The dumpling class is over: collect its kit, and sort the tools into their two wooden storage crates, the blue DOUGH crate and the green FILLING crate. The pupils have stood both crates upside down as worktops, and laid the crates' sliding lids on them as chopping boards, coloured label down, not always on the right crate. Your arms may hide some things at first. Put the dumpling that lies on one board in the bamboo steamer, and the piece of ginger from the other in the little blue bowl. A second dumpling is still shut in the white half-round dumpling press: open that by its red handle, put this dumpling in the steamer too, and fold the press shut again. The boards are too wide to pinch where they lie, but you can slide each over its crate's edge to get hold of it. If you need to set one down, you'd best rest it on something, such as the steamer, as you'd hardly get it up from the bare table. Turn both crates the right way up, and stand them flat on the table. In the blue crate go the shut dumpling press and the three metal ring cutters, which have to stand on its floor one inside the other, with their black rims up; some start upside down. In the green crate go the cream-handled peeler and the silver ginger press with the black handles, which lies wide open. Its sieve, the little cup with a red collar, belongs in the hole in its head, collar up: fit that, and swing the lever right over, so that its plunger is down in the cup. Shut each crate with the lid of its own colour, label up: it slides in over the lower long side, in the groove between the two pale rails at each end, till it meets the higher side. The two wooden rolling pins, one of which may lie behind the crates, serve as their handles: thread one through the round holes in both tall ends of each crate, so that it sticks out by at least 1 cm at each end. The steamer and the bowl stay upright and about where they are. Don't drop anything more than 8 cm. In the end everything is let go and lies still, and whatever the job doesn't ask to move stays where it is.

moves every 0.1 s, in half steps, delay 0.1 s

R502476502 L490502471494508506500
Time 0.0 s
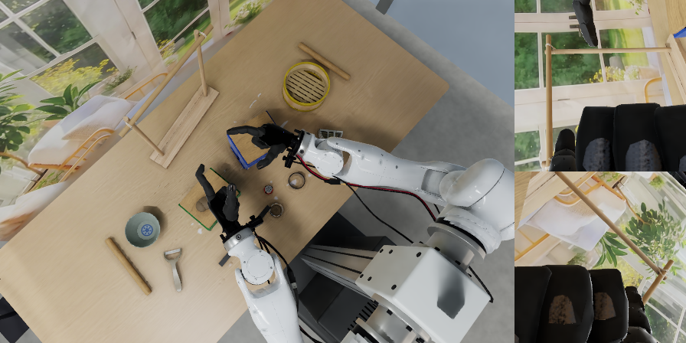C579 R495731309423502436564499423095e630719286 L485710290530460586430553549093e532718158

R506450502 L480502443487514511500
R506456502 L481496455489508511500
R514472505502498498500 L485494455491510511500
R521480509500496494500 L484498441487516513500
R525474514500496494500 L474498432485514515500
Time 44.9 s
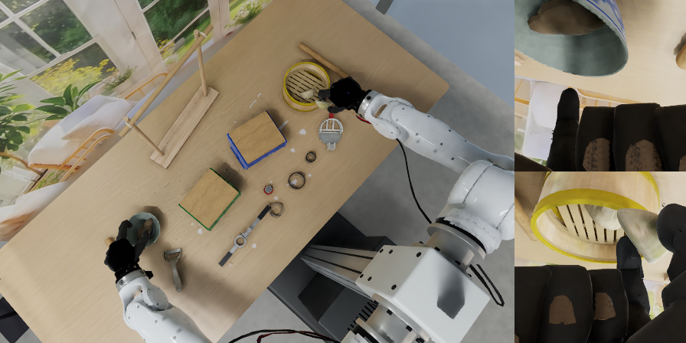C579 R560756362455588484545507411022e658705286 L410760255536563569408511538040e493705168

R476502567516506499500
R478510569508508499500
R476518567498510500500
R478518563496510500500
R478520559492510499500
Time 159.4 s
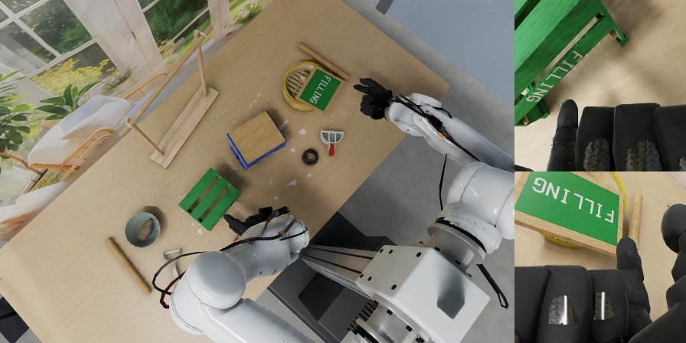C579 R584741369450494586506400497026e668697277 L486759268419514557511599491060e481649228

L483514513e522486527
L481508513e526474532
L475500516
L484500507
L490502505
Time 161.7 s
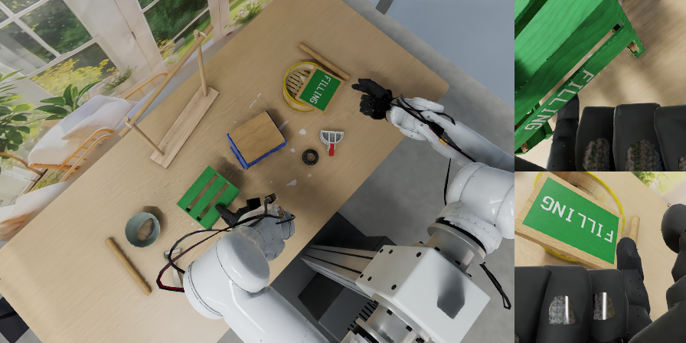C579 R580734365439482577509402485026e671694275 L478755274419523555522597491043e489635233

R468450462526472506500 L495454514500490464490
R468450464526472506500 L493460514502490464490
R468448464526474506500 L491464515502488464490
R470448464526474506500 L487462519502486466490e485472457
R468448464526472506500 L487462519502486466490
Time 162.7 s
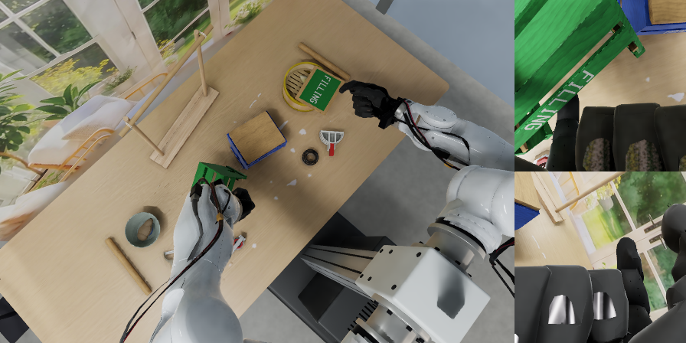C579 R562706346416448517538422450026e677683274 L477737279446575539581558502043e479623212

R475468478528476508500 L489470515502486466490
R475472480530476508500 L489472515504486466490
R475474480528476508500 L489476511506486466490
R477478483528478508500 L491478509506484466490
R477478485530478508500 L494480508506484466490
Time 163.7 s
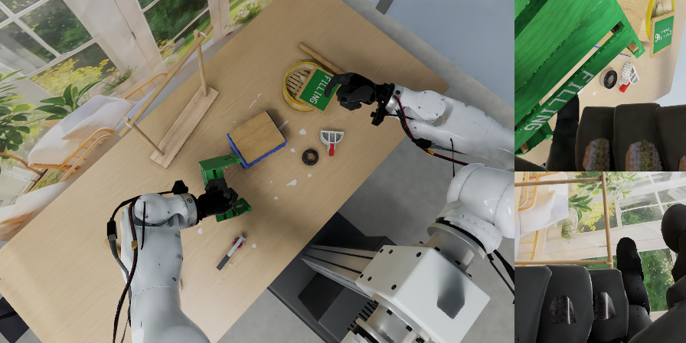C579 R551693336430443457570459442026e673684289 L476726282488591539596501528043e470638200

R484492493520486505500 L496492498510482469490
R485490491520484505500 L498492498512480469490
R483488489524482506500 L498494494514478469490
R481488487530480508500e476510537 L500494494514480469490
R479488485532480508500e474510536 L502496494514480469490
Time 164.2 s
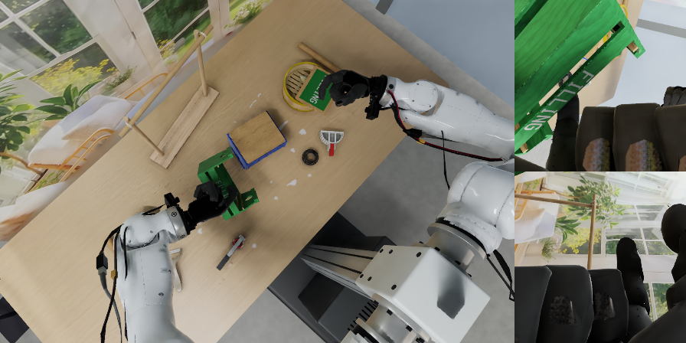C579 R547690333442451435581475447026e668685298 L477724281506587549586470542043e468647192

R479488485532480506500 L502496496514478471490
R479490483532480504500 L504496494514478471490e497544454
R479492483532482504500 L512496497514478471490e499544456
R479494481532482504500 L514496501516476471490
R479496479534484504500 L516496501516478473490
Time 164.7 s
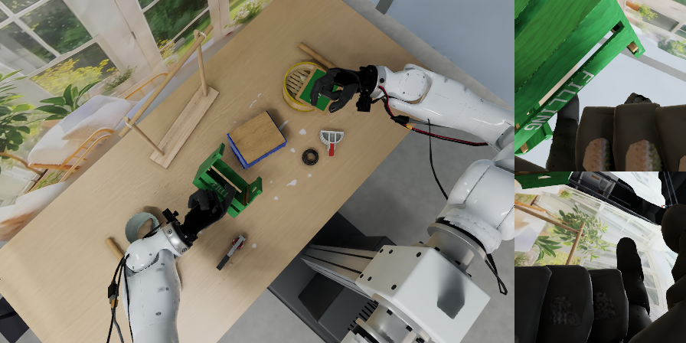C579 R542688327457470415590494457026e662686307 L476723281515577562565445552043e467657183

R481498479534484502500 L516498499516478473490
R481498477534484500500 L516498501516476475490
R481500477536486500500 L518498503516474475490
R484502475536488500500 L520496503516474475490e512542467
R484504471536490500500 L520498503517474477490e512546469
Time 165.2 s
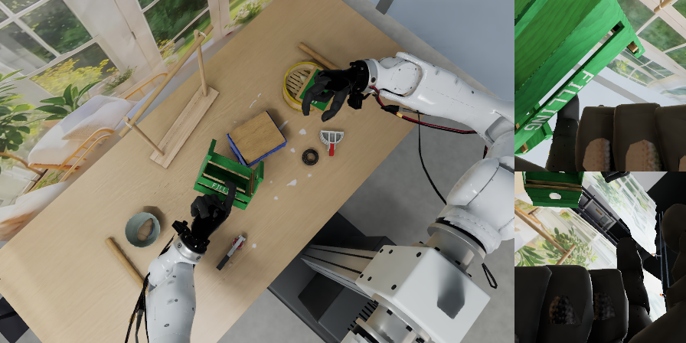C579 R537689321469500405595506469026e657686313 L479722282514564576539426555043e469665177

R484504467536490500500 L520496505517474477490
R484506465536490498500 L522498507517474477490
R484508465536490498500 L521498509517472479490
R484508467536492498500 L525500510517472479490
R484508467538494498500 L527496512517472477490
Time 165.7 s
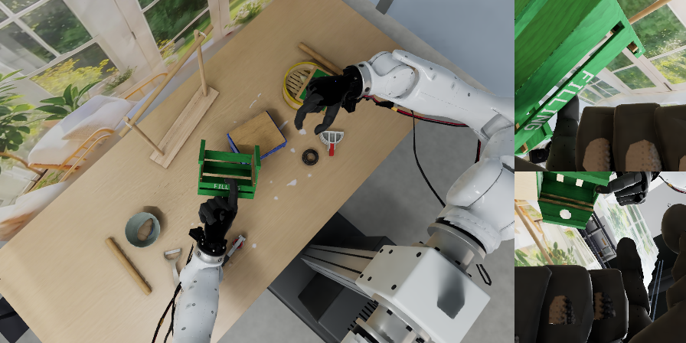C579 R533692313476533409597513479026e654686316 L481722284502548587511413548043e472675173

R484508467538494496500 L522496507511486487490e519542487
R484508469536492496500 L516496503504498494490e513526483
R486508471536492494500 L500494500
R484508473538494494500 L502496500
R484506475538494494500 L504496500
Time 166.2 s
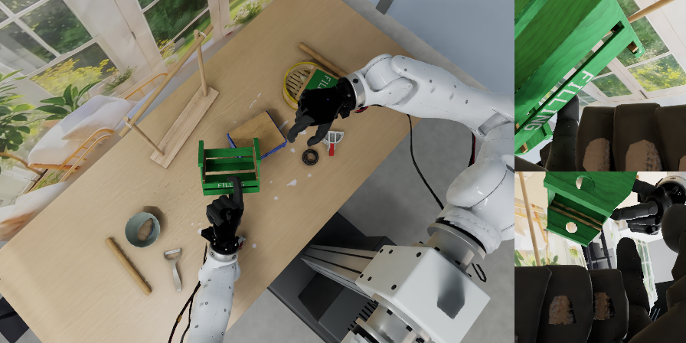C579 R529695307483563425598514489026e650686319 L483722285498544590502410544043e474681171

R483506477536492494500 L504496500
R483506479537494492500 L504496500e509510487
R483504479539494492500 Le509512485
R481502479539494492500
R481502481537494492500
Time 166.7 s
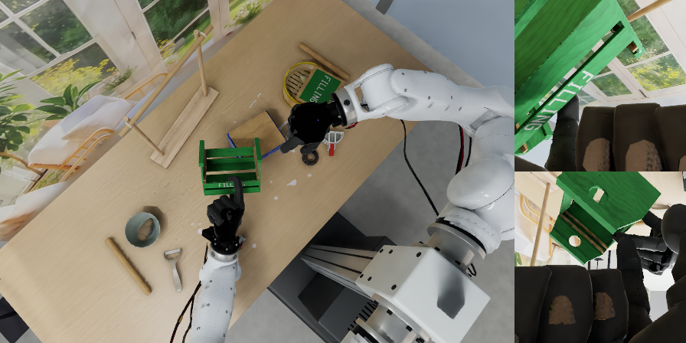C579 R524697303491587451600508497026e642687323 L484722285499544590502410544043e475682170

R481502483537494492500
R481504485537494492500
R481502485537494492500
R481502485537494492500 Le509512487
R481502487537496490500 Le511512487
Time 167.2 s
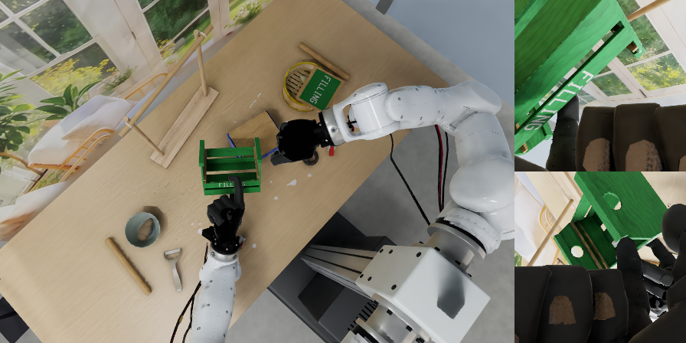C579 R520699300500598482600500502026e628689327 L484722285499544590503410544043e476683169

R481502489537496490500 L496500500
R487500491522496495500
R488502493518496495500
R488504499525498492500
R488502495522498493500
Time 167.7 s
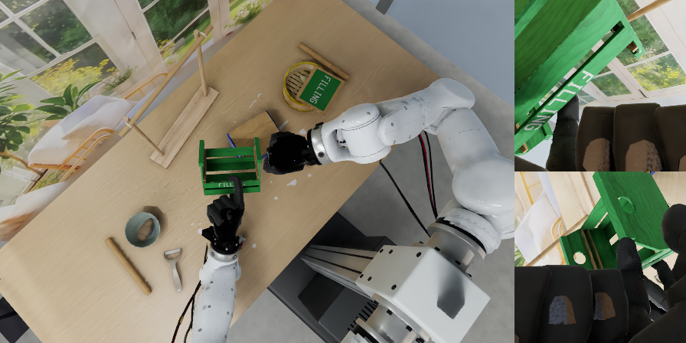C579 R516699299507600507600493503026e614690329 L484722285499544590502410544043e477684168

R488502497524498494500
R486504497527498492500 Le509510491
R486504495525498492500 Le509510489
R492504497512498495500e478482507 L496500498
R498502500e497484508 L498500500
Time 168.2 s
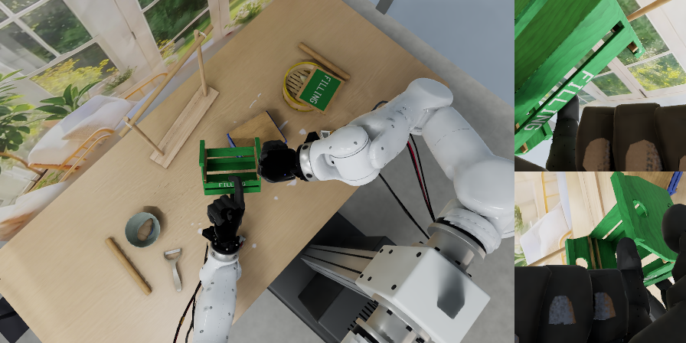C579 R513700298511596525599487503026e604689329 L484722285499544590502410544043e478685167

R500502506
R500502504
hold
hold
hold
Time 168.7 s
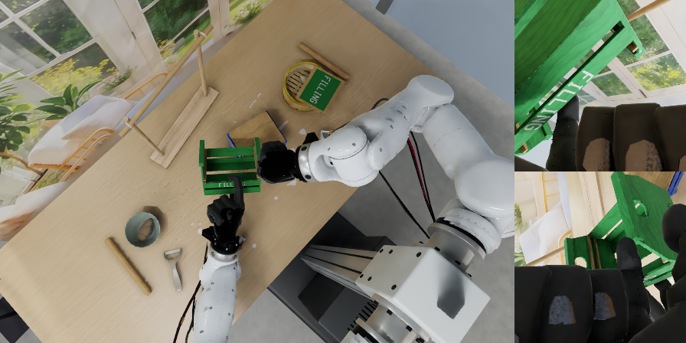C579 R513700298512596526599487502026e602688330 L484722285499544590502410544043e478686167

hold
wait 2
R480502505500500494500
R459504509499498488500
R461518510500498496500
R471532510504500506500e504500500
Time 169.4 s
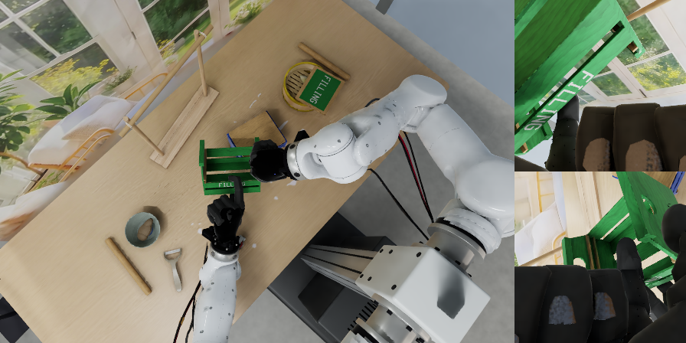C579 R507701300515595526599484503026e599687329 L484722285499544590502410544043e478686167

R488544503504500504500e518506501
R496542506504502502500
R498536504502502504500
R500526502
R500520502
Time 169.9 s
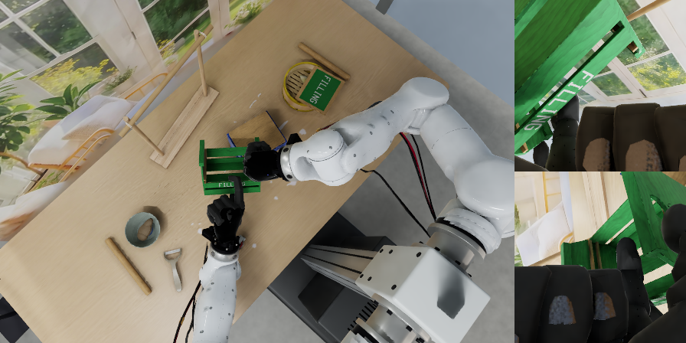C579 R505710301511595529599488502026e602689329 L484722285499544590502410544043e478686167

R500516504
R500518504
R500516504
R500516504
R500516504
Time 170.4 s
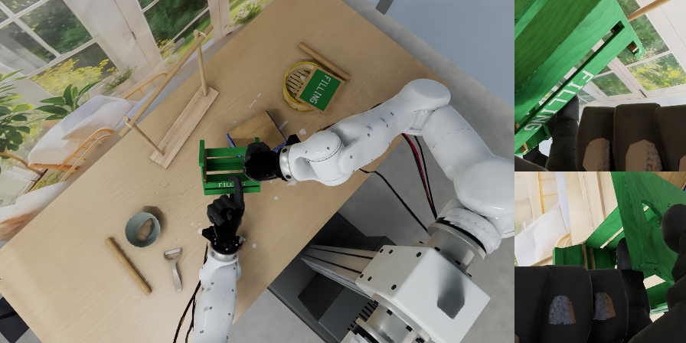C579 R505713302511595529599488502026e603690328 L484722285499544590502410544043e478686167

R500512502
R502504502500500500472
R500500500500500500472
R500500502500500500495
hold
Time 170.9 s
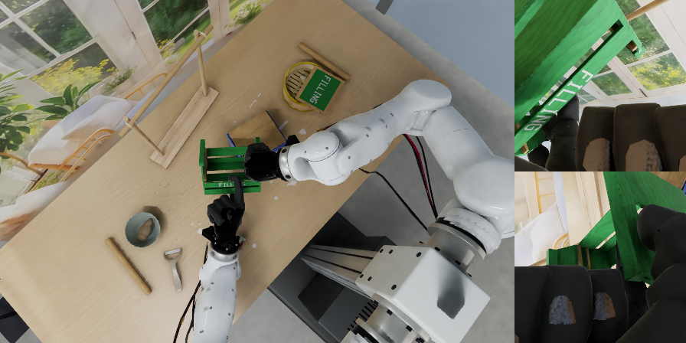C579 R505715302511595528599488503008e604690328 L484721285499544590502410544043e478686167

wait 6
L500502500500500500525
L500502500500500500525
L500502500500500500515
hold
hold
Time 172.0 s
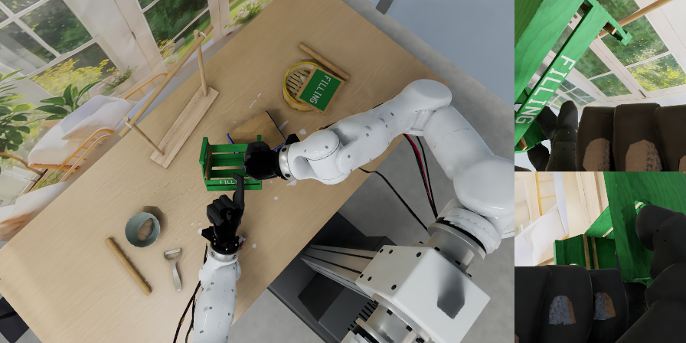C579 R505715303511595528599487502007e604690328 L483722285499544590502410544062e478686167

hold
hold
L503492484
L502484468
L505476452
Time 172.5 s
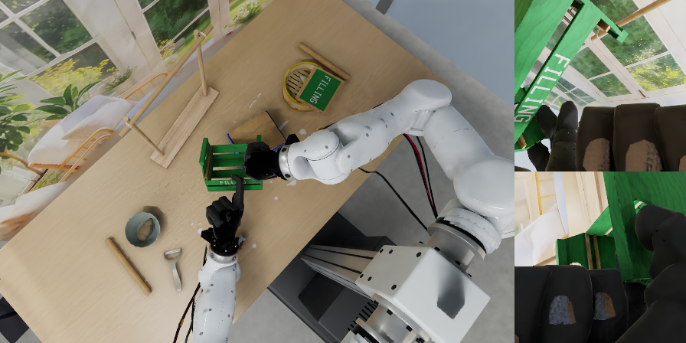C579 R505715303511595528599488503007e605690328 L482721282498544590502410544062e478683164

L509470446
R486514497506486504497 L498476444492502494500
R472530494511472509497 L485482447487502487500
R474544498512472505497 L469488450481498481500
R476544500510472505497 L463492450477498477500
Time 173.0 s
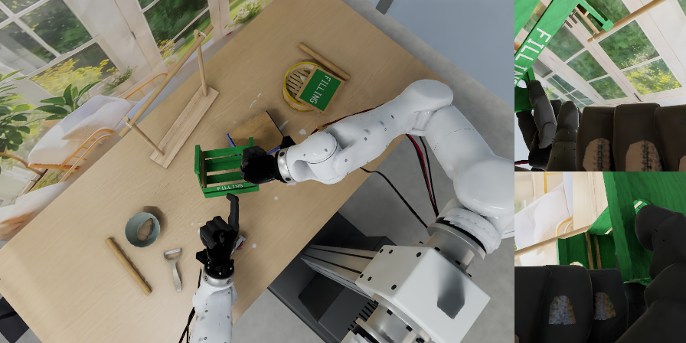C579 R500718301500594535598493518007e606690328 L478717268502553585495415553062e479674152

R486528503506482502497 L476492466487500483500
R486528503508484503497 L474490466487498485500
R474530498509476509497 L467492458479498479500
R486528503506484502497 L472492466485498485500
R486530505508484503497 L474490468487500485500
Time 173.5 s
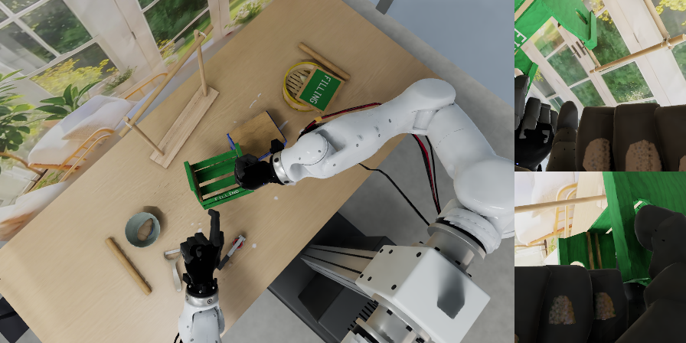C579 R495725300488591540593496537007e607690329 L469717257509565576480427565062e483664142

R474530500511474509497 L467492458479500479500
R484528503508482503497 L468490468485498487500
R484528507508484503497 L474488470487498485500
R472530502509474509497 L467494458479498477500
R482526503506484504497 L472492470487498487500
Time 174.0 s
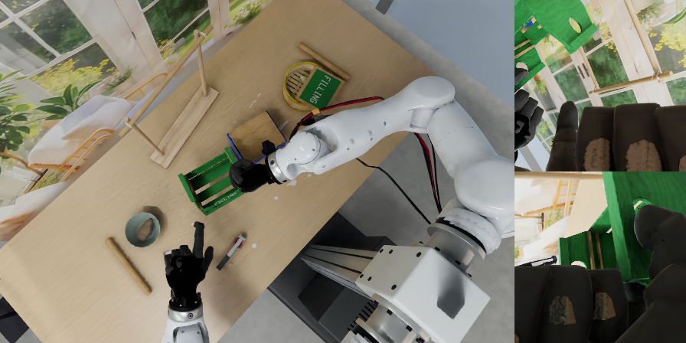C579 R488731298472586543582498557006e606689330 L461717247522574563467444576062e486658136

R482528505508484503497 L487492491
R470530498509472509497 L498498500
R468540502511470509497
R468540504514472507497
R466540502514470507497
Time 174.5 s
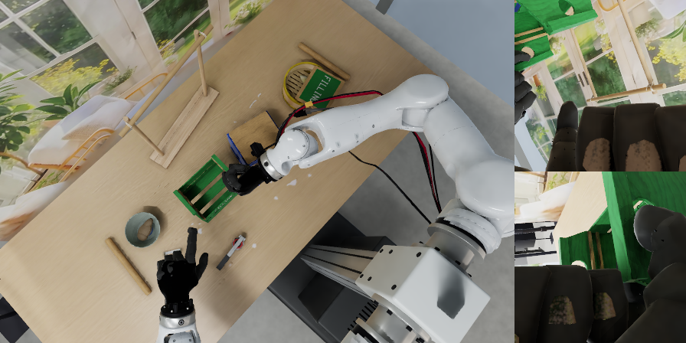C579 R481739297456579542567497574006e601687329 L460716246523575563467446577062e488656135

R466538502511470509497
R468540506511470509497
R468540504511470509497
R479526509508486504497
R481522509508488504498
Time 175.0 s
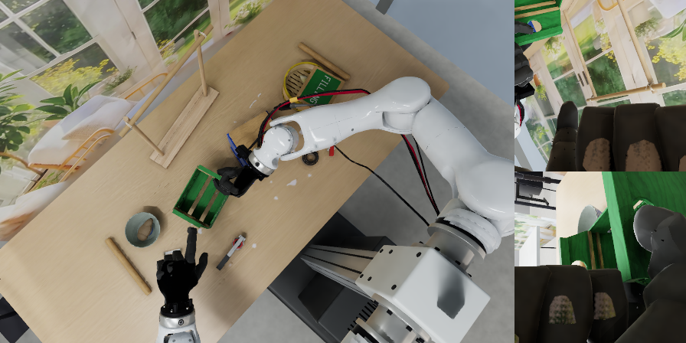C579 R474748295440572535546494589006e591687327 L460716246522575563467445577062e488656135

R478520503508482506498
R478524505508482504498
R487514509506492502498
R490512507504494502498
R488510503504490504498
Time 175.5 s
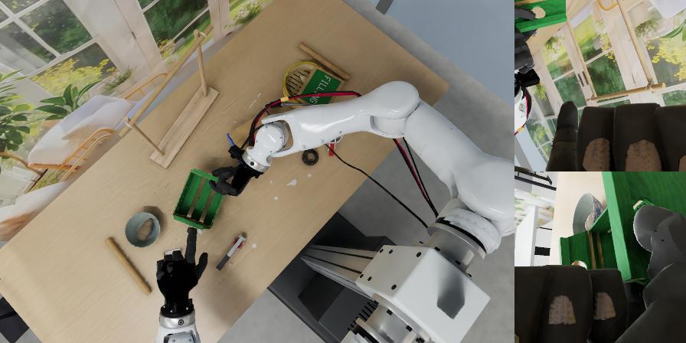C579 R470752295432567530532491594006e585687324 L460716246522575563467445577062e488656135

R488512505504492502498
R488512507504494502498
R488510503504492504498
R488510503504492502498
R492508505502494502498
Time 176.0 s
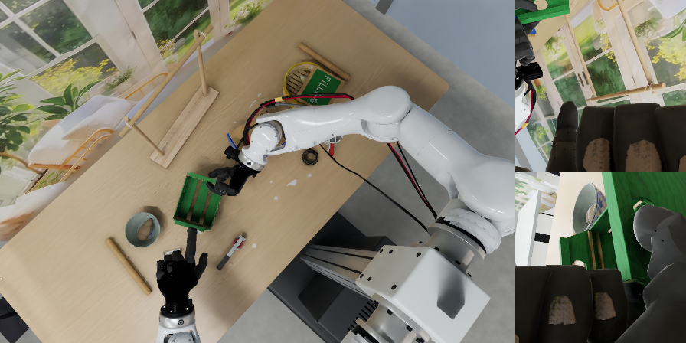C579 R467755294429565526525489596006e581687322 L460716246522575563467445577062e488656135

R496502508
R497502508
R498500504
hold
hold
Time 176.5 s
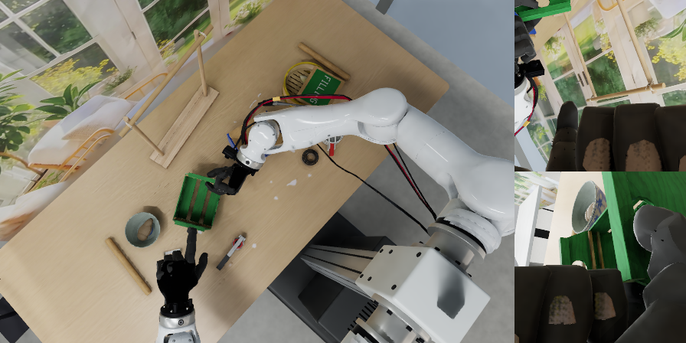C579 R467755295428564526524489596006e578687320 L460716246522575563467445577062e488656135

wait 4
R502498498492492496498
R504496494483482491498
R500506500487486491498
R498516506492492496498
R500514502496496498498
R500514502
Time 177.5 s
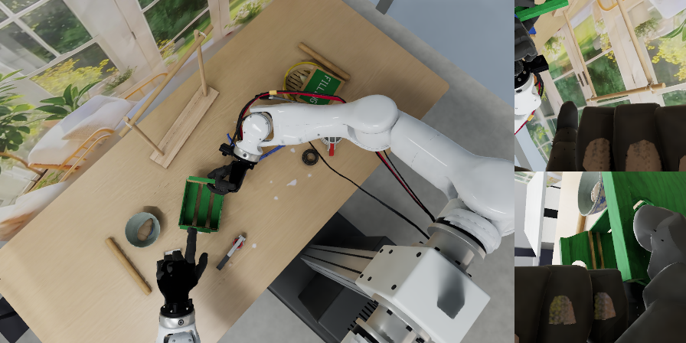C579 R467757294429570511513497599006e573688317 L460716246522575563467445577062e488656135

R500514500
R502516498
R502516498
R502516498
R502512498
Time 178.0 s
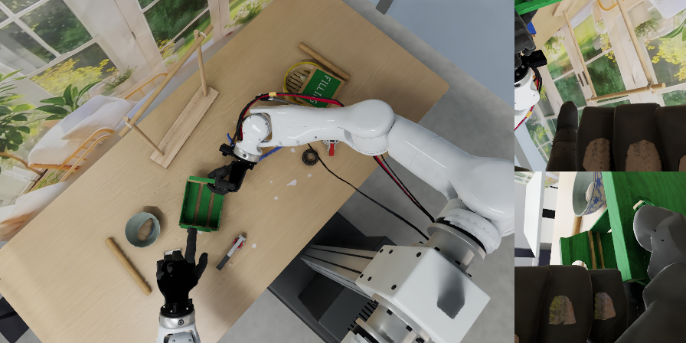C579 R467759294429570511513497599006e572689314 L460716246522575563467445577062e488656134

R502506498
R502504498
R502504498
R502502498
R502502498
R502502498
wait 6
R500500500500500500518 L509508489491492509494
R500500500500500500518 L517518477481482519494
R512490499500500500509 L538522476479482517492
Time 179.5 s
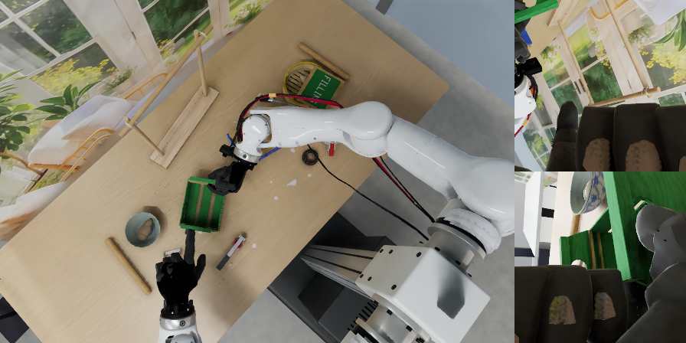C579 R468760294430570511513498599017e574689316 L460719242509582557464449579057e491653132

R524480498 L543522481481482515494
R534468498 L545528483479482515494
R539462492498500500500 L549532483477484513500
R544464505494506498500 L553540487475486508494
R545468515488510497500 L555548491474484506495
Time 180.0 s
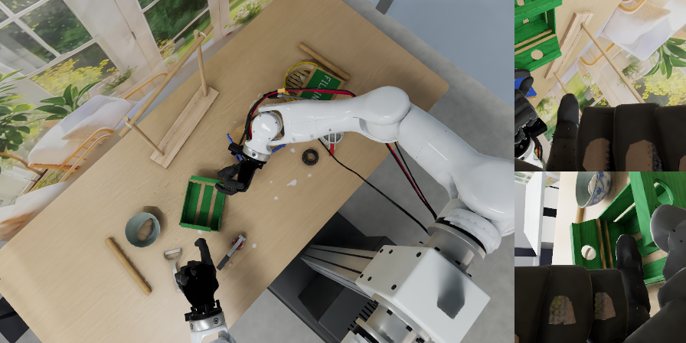C579 R477754294431572511515499599017e584687324 L466727237489592539457460581045e494649129

R548470527484514495500 L554548495474486504494
R552472533480516493500 L558546500478488501500
R542478527484514495500 L544534503484492501500
R542478527486514495500 L544538503486492497500
R548472529482516493500 L540544503484486497500
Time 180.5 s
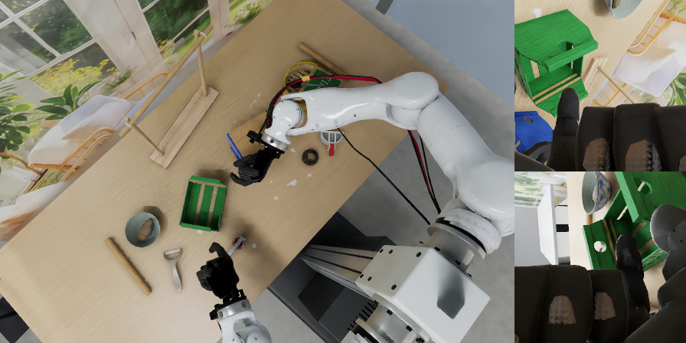C579 R489748301437577509528512595017e600684331 L475739234481597517448475582038e491654132

R544476533486516493500 L542540503486488495500
R544476531486516493500 L540540507488488493495
R550474531482516493500 L538550504487484491495
R544478531484514495500 L536544504489488491500
R544478529484514495500 L528550502491486491500
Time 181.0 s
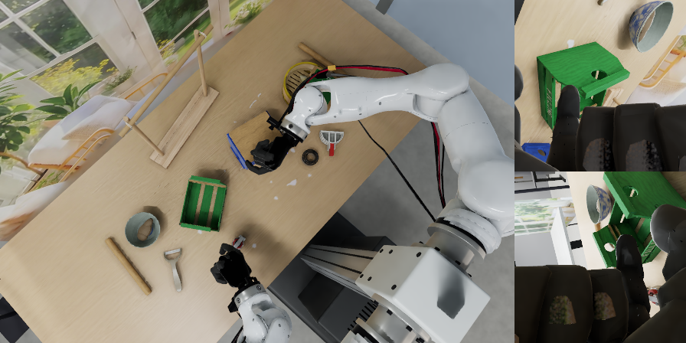C579 R501742310443582506543523587017e614680334 L483750235484599502436489576033e485666140

R550474533482518493500 L526560502489480489500
R544478533486516493500 L526554504491484489500
R542478529486514493500 L522546505493486490500e507554522
R542478527484514495500 L518546501491484491500e511554517
R538480528488514495500 L518542501493484492500
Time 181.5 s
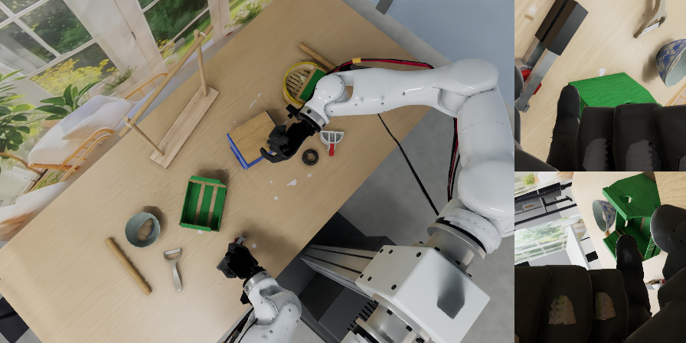C579 R513736318449586501556532576017e626676334 L488763234493599491424501565033e483677148

R525486518492508496500 L512528505496490494500
R519488515492506497500 L506514502
R519490513492506497500 L502504502
R519492513494506498500 Le513510489
R513490511496506498500 L504502500e515512487
